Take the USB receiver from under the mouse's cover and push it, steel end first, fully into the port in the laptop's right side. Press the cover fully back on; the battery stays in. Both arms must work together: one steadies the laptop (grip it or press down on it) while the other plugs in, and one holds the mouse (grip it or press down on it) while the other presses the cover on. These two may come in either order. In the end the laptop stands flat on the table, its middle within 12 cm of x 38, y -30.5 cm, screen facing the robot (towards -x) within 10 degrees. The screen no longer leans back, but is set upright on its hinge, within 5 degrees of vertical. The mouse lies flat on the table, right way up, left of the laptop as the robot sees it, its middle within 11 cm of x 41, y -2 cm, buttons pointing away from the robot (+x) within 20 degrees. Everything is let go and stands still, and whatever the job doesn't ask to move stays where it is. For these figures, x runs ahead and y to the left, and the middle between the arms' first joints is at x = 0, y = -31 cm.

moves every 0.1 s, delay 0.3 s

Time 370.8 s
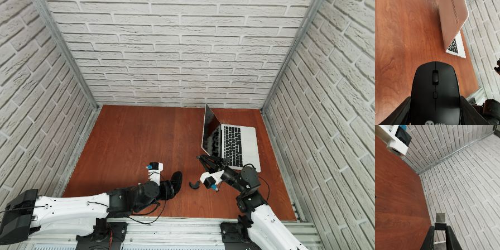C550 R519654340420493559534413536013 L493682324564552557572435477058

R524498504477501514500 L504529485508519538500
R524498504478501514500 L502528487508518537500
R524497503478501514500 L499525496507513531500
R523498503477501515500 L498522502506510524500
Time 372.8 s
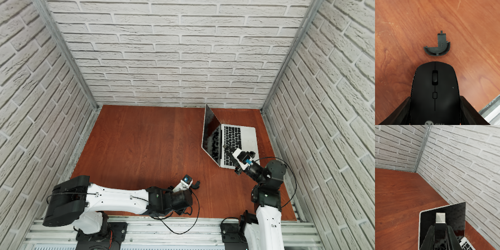C550 R544648347431500572565457562013 L501703318534582545580499440058

R500502500
R500502500
R500502500
R500502500
R500502500
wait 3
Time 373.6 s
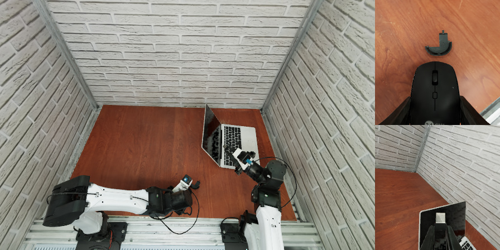C550 R544648347431500572566458562013 L500703318534582546580500441058

hold
hold
L509500511
L519501523499499501500
L528500533
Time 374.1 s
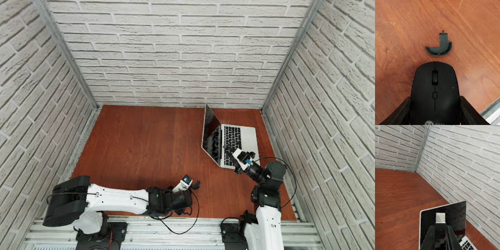C550 R544649347431500572566458563013 L500703318534582546580500441058

L536496534498501499500
L536494530497503498500
L533494526497504498500
L526496518497504499500
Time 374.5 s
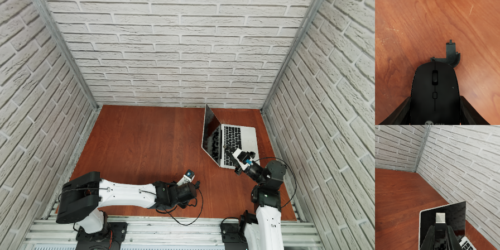C550 R544649347431500572566458562013 L504705326529583547583502444058

L521499513497504499500
L518500510497503500500
L516501509497503500500
L514500507498503500500
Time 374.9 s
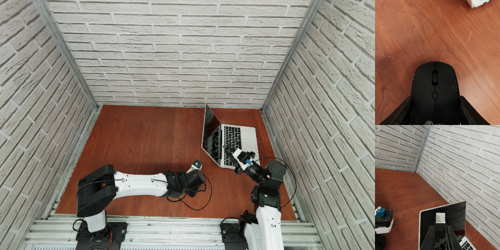C550 R544649347431500572566458562013 L512704336530583546583501444058

L511501504498503500500
L510503502498503500500
L510504501498502499500
L510503501498502499500
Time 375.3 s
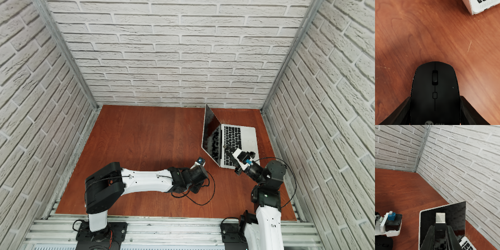C550 R544649347431500572566458562013 L515706340530584546583501444058

L510502500498502498500
L511502500499502497500
L510500500499502497500
L510499500499502497500
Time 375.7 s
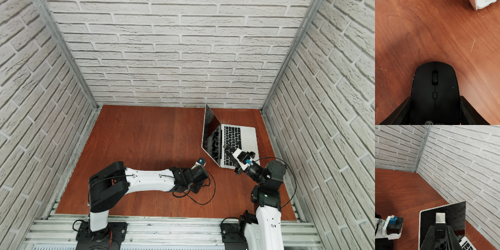C550 R544649347431500572566458562013 L515708340528585545583502444058

L508499499499502498500
L508498499499502498500
L507498499499502498500
L507498499499502498500
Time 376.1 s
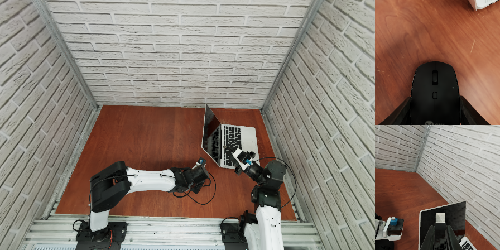C550 R544649347431500572566458562013 L516709341529584545583502444058

L507498499499502498500
L506498499
L505497500
L503498500
L501499500
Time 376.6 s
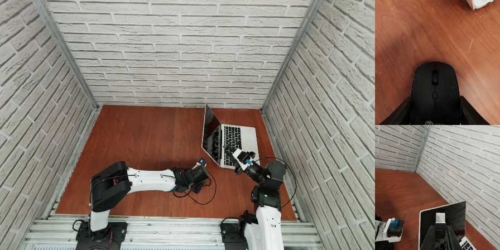C550 R544649347431500572566458562013 L517709340530585544582501442058

hold
hold
hold
hold
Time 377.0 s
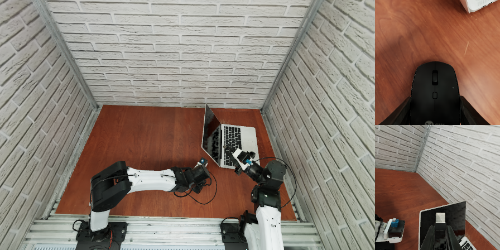C550 R544649347431500572566458562013 L518709340532584544581499442058

L499502500
L499503500
L499503500
L498504500
L498505499
L497506499
L497507499
L496508499
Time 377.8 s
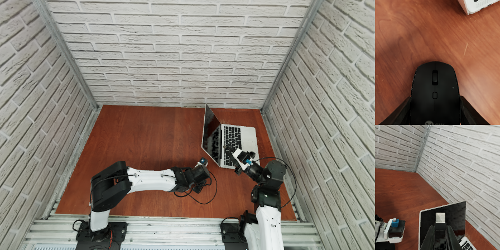C550 R544649347431500572566458562013 L519708340532584544581499442058

L496509499
L495509499
L494511498
L494511498
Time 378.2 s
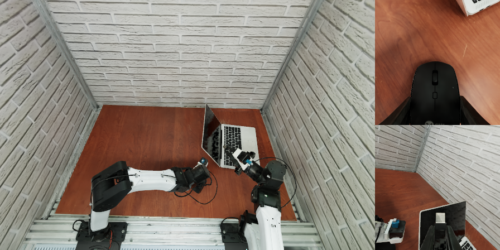C550 R544649347431500572566458562013 L519709341533584544581499442058

L494512498
L494510498
L494509498
L494508498
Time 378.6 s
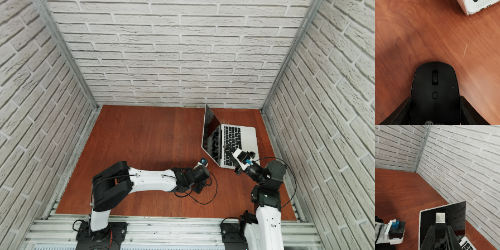C550 R544649347431500572566458562013 L519709341533583544581499442058

L494508498
L494508498
L493508498
L493508498
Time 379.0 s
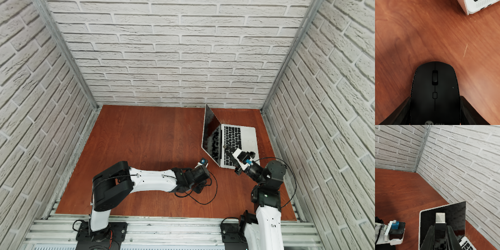C550 R544649347431500572566458562013 L519710341533583544581498442058

L493508497
L492507497499500503500
L492507497499500504500
L492507496498500504500
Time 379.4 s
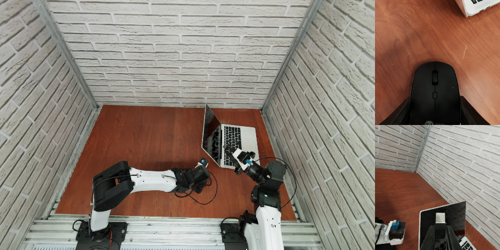C550 R544649347431500572566458562013 L520710341535582545581497442058

L492507496498501504500
L492507496498501504500
L494505497498501503500
L497503498499500502500
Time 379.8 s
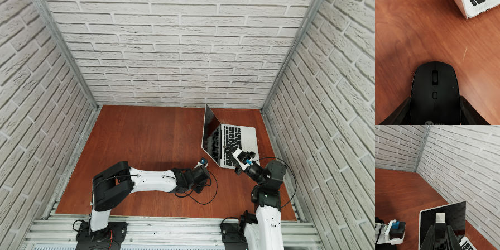C550 R544649347431500572566458562013 L520710342535582546582498442058

L499501498499500501500
L500499499500500500500
L501497499
L501495499
L501493499
L501492499
L499492498499500500500
L498492497499500501500
L497492497
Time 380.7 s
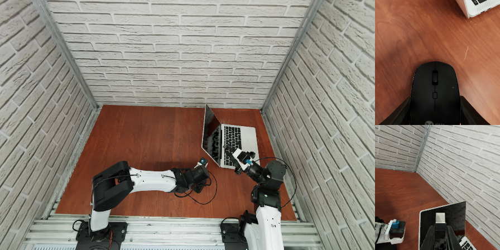C550 R544649347431500572566458562013 L519710342534582546582498442058

L497493497498501501500
L504490500
L504492500
L505491500500500497500
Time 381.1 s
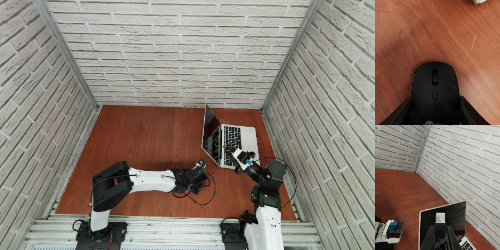C550 R544649347431500572566458562013 L516711340530585544582501442058

L505491500500500497500
L505492500500500497500
L505491500500500497500
L505491500500500497500
L505492500500500497500
L505491500500500497500
L505492501501500497500
L505493501501500497500
L505493502501500497500
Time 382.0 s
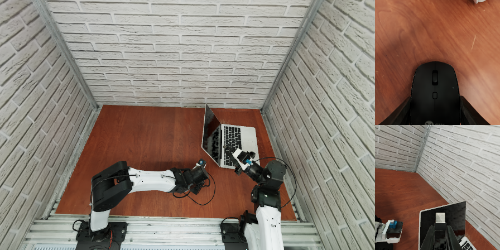C550 R544649347431500572566458562013 L516711340530585543581501442058

L506493502501500497500
L506493502502500497500
L506493503502500497500
L505493503502500497500
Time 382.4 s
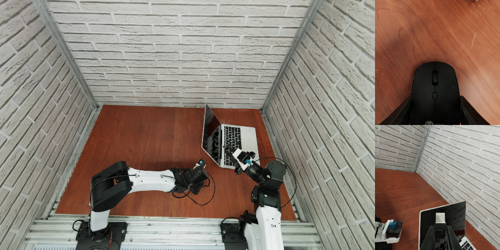C550 R544649347431500572566458562013 L516711340529586542581501442058

L504496502501500497500
L502498501
L501499501
L501501501
L500502501
L500503501
L499504501
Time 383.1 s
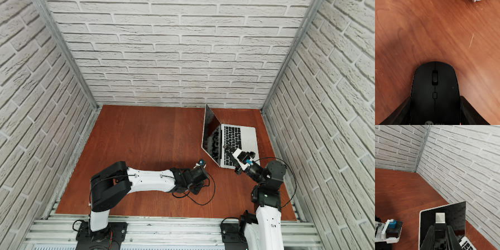C550 R544649347431500572566458562013 L516711339530586542581500441058

L499503501
L500502501
L499503501
L499502501
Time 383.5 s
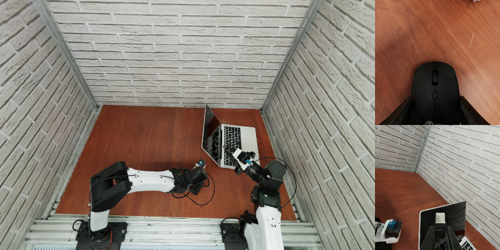C550 R544649347431500572566458562013 L516711339531585542581499441058

L499503501
L499502501
L499502501
hold
